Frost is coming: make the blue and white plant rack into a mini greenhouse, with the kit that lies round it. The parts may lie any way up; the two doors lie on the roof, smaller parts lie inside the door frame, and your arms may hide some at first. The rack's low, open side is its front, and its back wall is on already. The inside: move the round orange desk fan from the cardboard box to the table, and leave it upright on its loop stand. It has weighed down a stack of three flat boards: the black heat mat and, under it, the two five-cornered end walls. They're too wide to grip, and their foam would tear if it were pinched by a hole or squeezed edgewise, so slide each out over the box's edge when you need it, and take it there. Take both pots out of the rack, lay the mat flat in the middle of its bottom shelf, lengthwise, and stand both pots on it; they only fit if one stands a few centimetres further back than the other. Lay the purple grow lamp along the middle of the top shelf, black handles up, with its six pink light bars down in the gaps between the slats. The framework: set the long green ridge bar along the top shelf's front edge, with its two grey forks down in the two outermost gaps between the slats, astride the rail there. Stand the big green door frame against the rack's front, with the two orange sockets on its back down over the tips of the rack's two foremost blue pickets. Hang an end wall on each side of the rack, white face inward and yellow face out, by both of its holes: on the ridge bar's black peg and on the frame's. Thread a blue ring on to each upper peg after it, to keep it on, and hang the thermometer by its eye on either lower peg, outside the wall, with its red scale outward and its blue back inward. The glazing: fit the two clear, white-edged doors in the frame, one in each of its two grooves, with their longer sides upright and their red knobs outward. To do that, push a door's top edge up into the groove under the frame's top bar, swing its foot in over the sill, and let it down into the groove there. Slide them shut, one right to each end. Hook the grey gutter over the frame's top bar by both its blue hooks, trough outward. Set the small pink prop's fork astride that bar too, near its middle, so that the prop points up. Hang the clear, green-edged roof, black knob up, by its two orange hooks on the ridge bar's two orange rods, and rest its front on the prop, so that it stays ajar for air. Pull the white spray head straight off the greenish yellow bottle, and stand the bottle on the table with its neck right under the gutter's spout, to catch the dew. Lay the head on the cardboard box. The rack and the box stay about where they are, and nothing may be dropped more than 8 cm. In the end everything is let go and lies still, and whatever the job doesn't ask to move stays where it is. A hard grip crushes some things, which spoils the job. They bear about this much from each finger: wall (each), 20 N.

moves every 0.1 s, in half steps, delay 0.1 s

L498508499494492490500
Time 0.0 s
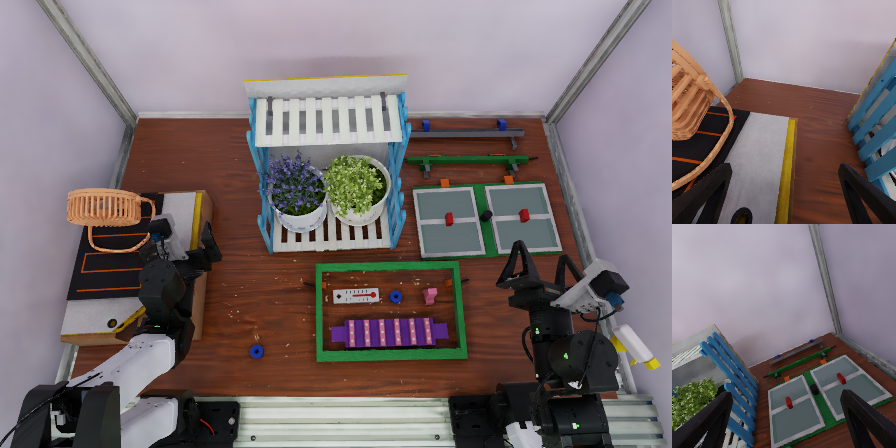C565 R584652311510501599591540490093 L422687336484525595598494518093

L496516498487486480500
L494520499480478472500
L489516504480474468500
L492496512485468463500
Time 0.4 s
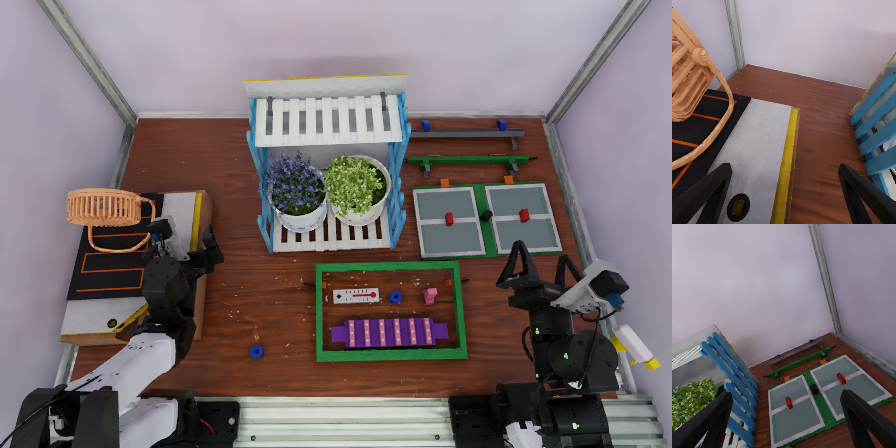C565 R584652311510501599591540490093 L422690335482533592597488523093

L495486511484466461500
L498472508485464462500
L494462504485460463500
L487464494481458466500
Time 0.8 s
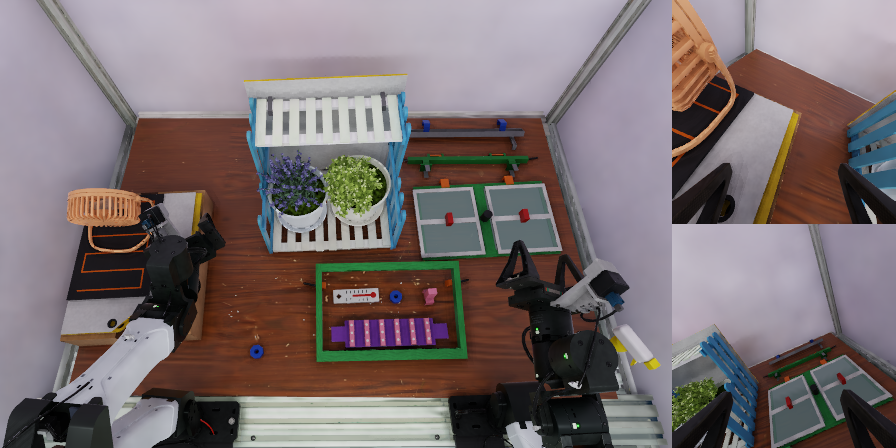C565 R584652311510501599591540490093 L423687338476543587589474537093

L480470486478456467500
L474474476476454472500
L471476468477452475500
L469478464477450480500
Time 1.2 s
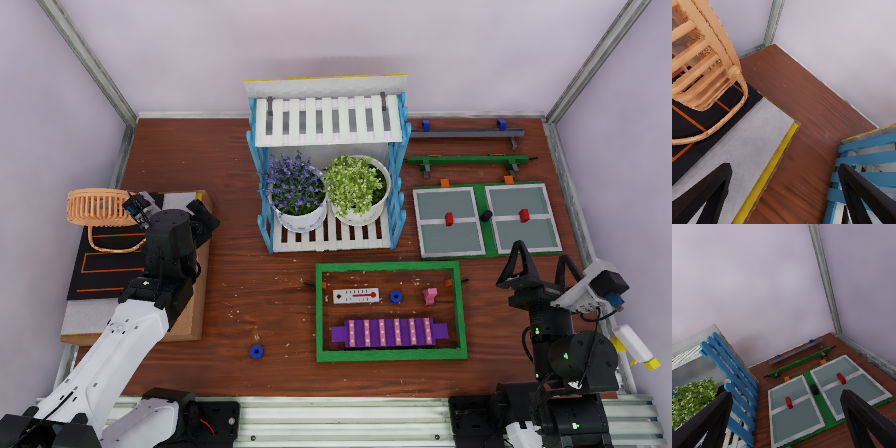C565 R584652311510501599591540490093 L421680339469553579575463555093

L463484462477448484500
L462492459477446488495
L461494456477444493495
L463490457479444497500
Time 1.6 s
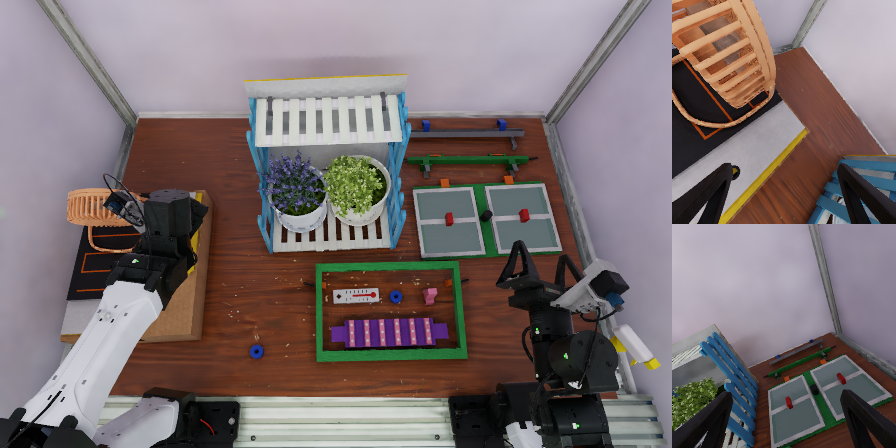C565 R584652311510501599591540490093 L418675336458563566557462573090

L460482460482442500500
L459476462485442504500
L460472464486442506500
L456468467485442508500
